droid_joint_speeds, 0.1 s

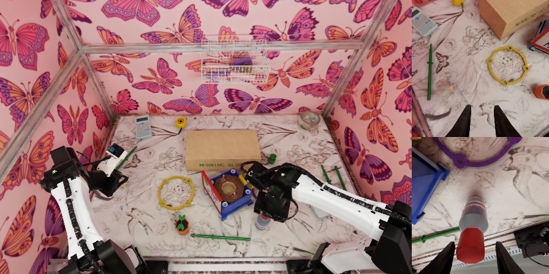R joints 46 80 63 -73 -1 70, 151 -138 117, -2 0 -100, -39 -92 1, 51. L joints 35 68 68 -72 36 62, 248 352 218, 54 -35 -77, -55 -84 0, 28. Camera -128 62 880, 64 1 -77, 0 -100 -1

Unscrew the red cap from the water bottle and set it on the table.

[0.00, -0.01, 0.00, -0.06, 0.00, 0.00, 0.45, 0.00, 0.00, 0.00, 0.00, 0.00, 0.00, 0.70]
